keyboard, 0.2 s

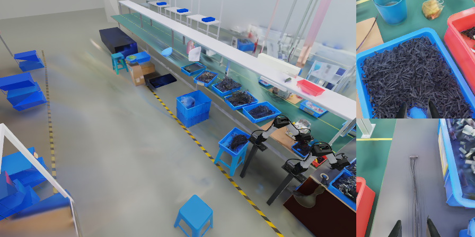R 1595 1550 1018, 69 57 45, 54 1 -84, 25. L 1411 1568 1281, 67 74 12, 15 2 -99, 21. Camera 1645, 0 67 74, 100 0 0

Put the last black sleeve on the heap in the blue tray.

L> f1
